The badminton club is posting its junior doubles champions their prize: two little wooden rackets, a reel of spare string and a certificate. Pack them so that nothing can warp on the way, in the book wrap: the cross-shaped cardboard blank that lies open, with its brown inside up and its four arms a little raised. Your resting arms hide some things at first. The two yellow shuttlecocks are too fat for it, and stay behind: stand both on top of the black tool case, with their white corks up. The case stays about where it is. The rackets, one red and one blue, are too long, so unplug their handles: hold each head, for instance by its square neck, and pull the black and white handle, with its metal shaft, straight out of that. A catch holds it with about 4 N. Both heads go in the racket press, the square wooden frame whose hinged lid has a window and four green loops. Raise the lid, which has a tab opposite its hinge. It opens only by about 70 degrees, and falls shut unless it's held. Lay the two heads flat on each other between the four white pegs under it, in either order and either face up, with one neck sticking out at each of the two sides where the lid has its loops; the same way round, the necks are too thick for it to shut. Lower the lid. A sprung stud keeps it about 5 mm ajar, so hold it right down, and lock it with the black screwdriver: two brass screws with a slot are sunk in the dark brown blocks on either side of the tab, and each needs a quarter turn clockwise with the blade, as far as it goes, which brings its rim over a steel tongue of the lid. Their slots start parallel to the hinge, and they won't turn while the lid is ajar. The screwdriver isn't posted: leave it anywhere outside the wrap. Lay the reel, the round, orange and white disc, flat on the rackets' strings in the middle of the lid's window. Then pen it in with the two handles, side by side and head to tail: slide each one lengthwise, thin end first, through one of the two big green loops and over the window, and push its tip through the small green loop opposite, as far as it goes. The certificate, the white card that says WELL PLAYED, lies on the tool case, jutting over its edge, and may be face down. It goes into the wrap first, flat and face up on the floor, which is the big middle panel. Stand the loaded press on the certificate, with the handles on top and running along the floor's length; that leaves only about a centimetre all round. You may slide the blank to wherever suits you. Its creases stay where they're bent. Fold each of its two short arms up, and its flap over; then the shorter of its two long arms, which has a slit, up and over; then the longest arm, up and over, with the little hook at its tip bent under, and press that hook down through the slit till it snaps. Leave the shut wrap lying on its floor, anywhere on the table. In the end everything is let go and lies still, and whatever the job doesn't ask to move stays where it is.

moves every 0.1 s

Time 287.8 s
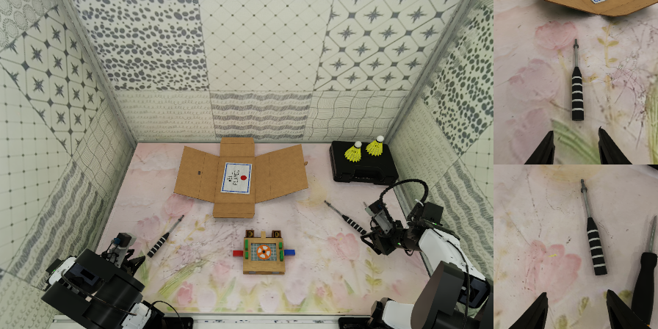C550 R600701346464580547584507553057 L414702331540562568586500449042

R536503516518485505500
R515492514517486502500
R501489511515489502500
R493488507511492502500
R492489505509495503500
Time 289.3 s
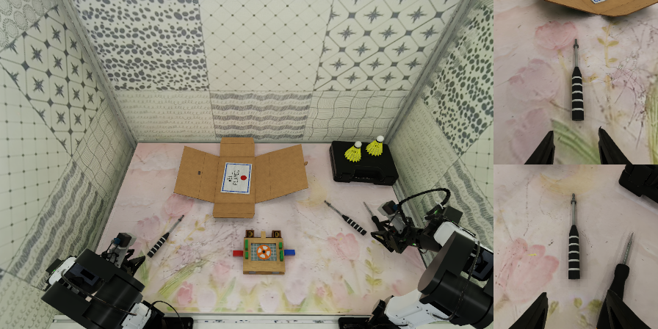C550 R607700351455571554577499564057 L414702331540562568586500449042

R500502498
R500502498
R500502498
R500502498
R500502498
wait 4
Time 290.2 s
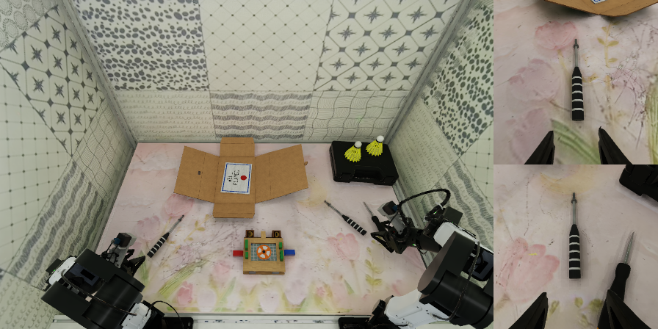C550 R607700351455571554577499564057 L414702331540562568586500449042

R504505511503502498485 L491506509502497503500
R507510521506504495485 L483513518504493507500
R500520522504503497492 L492521520503494505500
R493526518501502499500 L502523517502497501500
R490528512498501501500 L505520514
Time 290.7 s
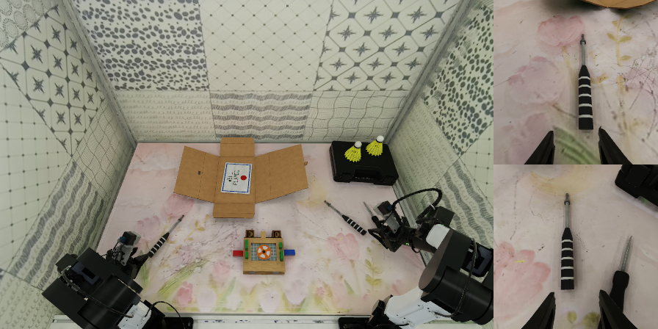C550 R605705355457570558578496563042 L414708335536562569587503452042

R491525509497501501500 L505516511501498500500
R494520509 L505512509501499500500
R495518508498500500500 L504510508
R495517506 L503509507500500500500
R496515505 L503508505
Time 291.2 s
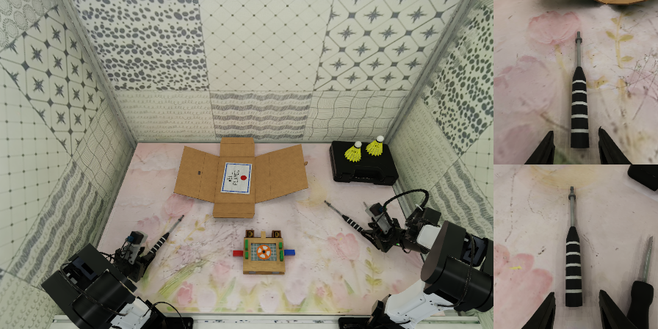C550 R602711356456570556577498563042 L418713338538561569587501451042

R496514504497500500500 L503508504500500500500
R496514504 L504508503
R495514503497500501500 L505508503499500500500
R496513503 L503507504
R497511502 L501505503
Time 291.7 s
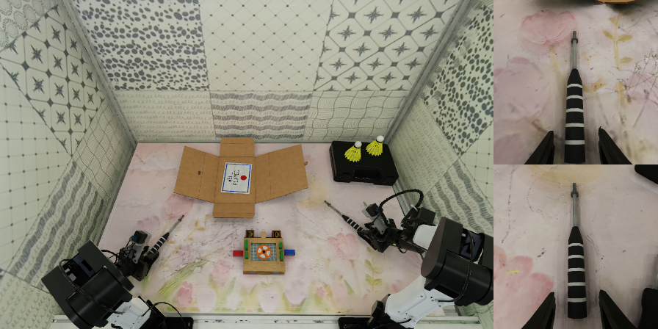C550 R601714357455570555577499564042 L420715339540561568587499450042

R498509502 L499505501
R499508501 L499504500
R499508501 L499503500
R498508500 L499503499
R498508500497501500500 L500503499
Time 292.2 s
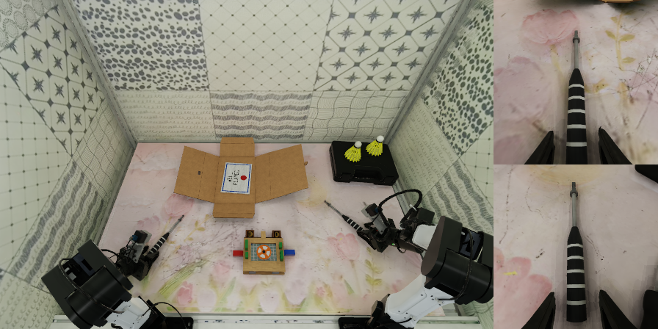C550 R601715358455570555577499564042 L419715340539561569587500451042

R499506500 L500503499
R500504500 L500502499
R501502500
hold
hold
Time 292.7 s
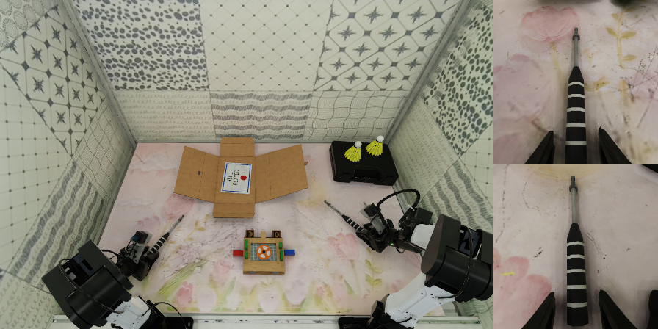C550 R601716358456571554578500563042 L419716339538562568587500451042

R499500500500499500460 L500500500500500499460
R499500500500499500460 L500500500500500499460
R499500500500499500478 L500500500500500499479
R500500500500499500483 L500499500500500500484
R500500500500499500483 L500499500500500500484
R500500500500500500483 L500499500500500500484
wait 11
R486490479493493504490 L518489485494505494490
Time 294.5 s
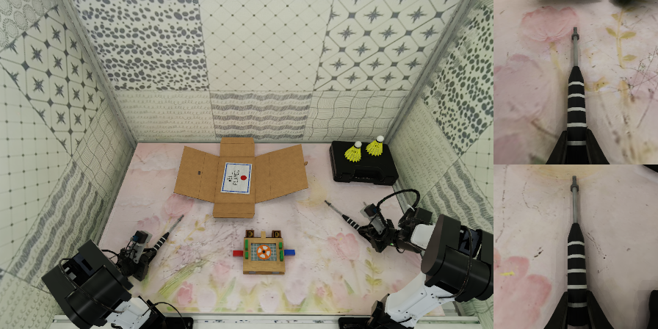C550 R600716357455571554577501563017 L420716339539562568587499451018

R472481457485486508490 L537478468487511487490
R468470452483477509490 L539464468486520488490
R470463454484471510490 L535457472486526489490
R472467458483467512490 L534462477484531489490
R469476455480465514490 L536469478483534487490
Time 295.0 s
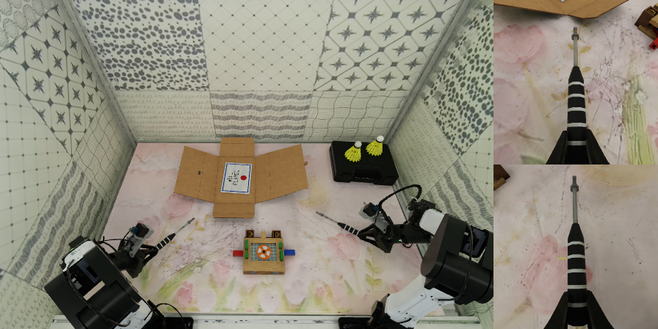C550 R595707349442575531560514579018 L426702335554566552575491434018

R464486448476463516490 L543483480480536484490
R464487444475462516490 L543489484479537484490
R466491456479466514490 L544494492478538484490
R469495468482471512490 L542497498477539484490
R470500474485479509490 L538510515480536486490
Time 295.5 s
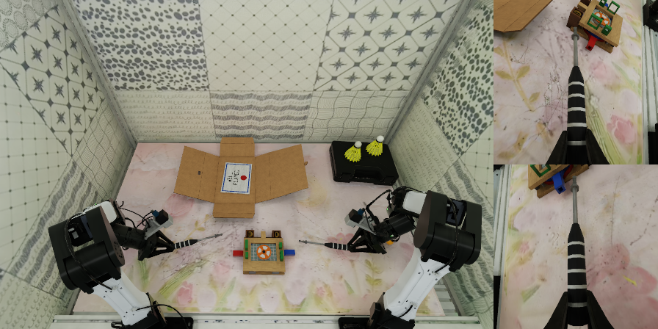C550 R582708337427565481514542589018 L442700337579561497526462411018

R472502476487486507490 L535521529483532489490
R478497479490492505490 L530521519487521492490
R483494481491495504490 L527517503489512494490
R489492485493498503490 L521505487490506495490
R493492487493500503490 L515500487491503496490
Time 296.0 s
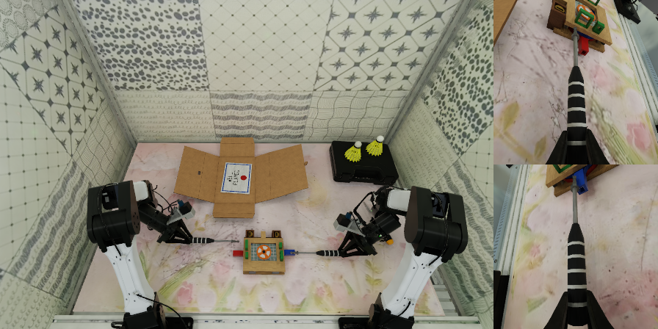C550 R575710334428562469503547588018 L452708345578556471500454411018

R495492489494501503490 L511499488492501496490
R496492490494501503490 L508499489492500497490
R496492490494501503490 L506499489492499497490
R496492490494501503490 L505499490492498497490
R496492491495501503490 L505499491492499497490
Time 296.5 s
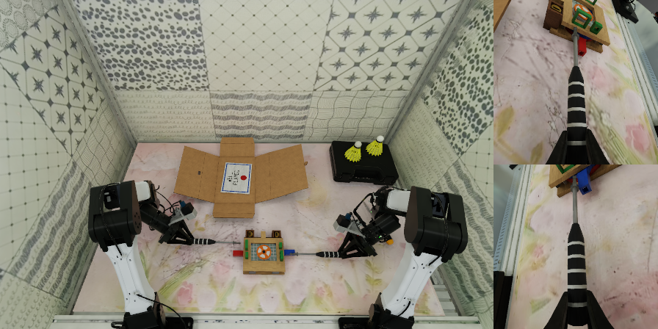C550 R575709333428561468503549587018 L453708344578555470499453412018

R497493493496501502490 L505499491493499497490
R497495496498501502490 L505498492493499497490
R498496499 L504498493494499497490
R499498501 L503498496496499498490
R500498502 L502498498
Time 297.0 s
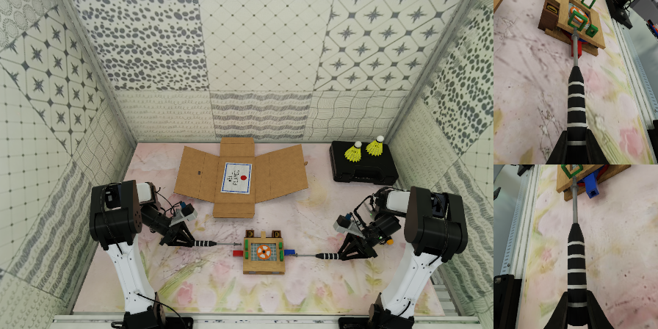C550 R574708331426558466502553585018 L455708342579551468499448415018

hold
hold
hold
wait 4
R501501501 L500501500
R500503500501499500490 L500502500500499500490
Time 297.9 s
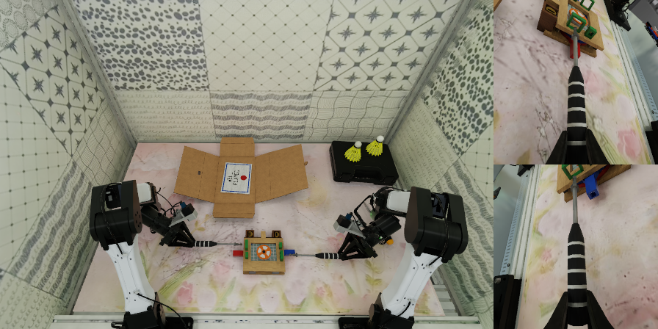C550 R574708331426558466502552585018 L455707342580551467499447415018

R500504500 L503502501
R499505501500500501490 L506502502
R497505501 L508502503
R494505501 L509502503
R492505501 L508502504503500500490
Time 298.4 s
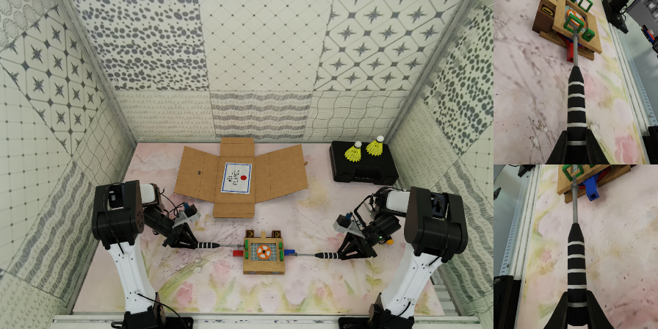C550 R573707331426558466501552586018 L458708340580549465498444417018

R490505501 L507501505504500500490
R490505500 L506500505505500500490
R490505501 L505500505505500500490
R490505501 L504499504505500500490
R490504502 L503499506505500501490
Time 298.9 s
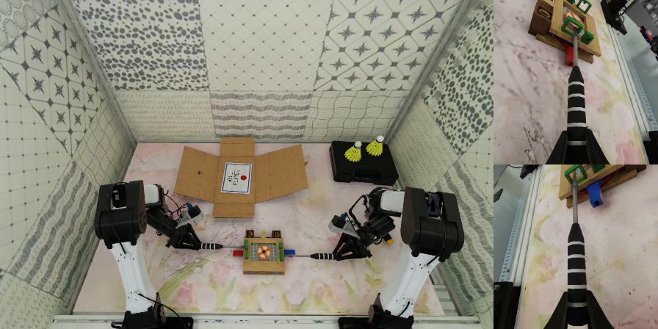C550 R569708330426557465500553585018 L460708340580548464497444417018

R493504502 L501499506505500501490
R494504502 L500499506505500501490
R494504502 L499498506506500501490
R493504501500501499490 L499498506506500501490
R493503501 L499498506506500501490
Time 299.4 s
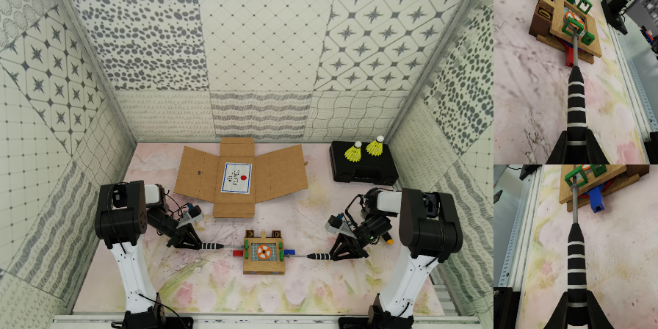C550 R567707330426557464500553585018 L461708340580549465497444417018

R495504501 L499499505505500501490
R496504501 L500499503503500500490
R498504502 L500500502
R498504502
R499504502
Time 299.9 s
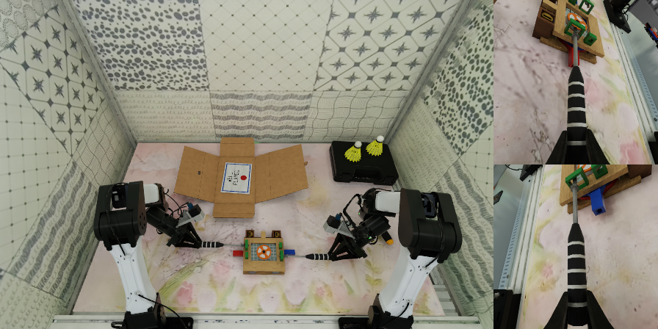C550 R566707330426557464500553585018 L460708341580550466498447415018

R499504502
R499503502
R499502501
hold
hold
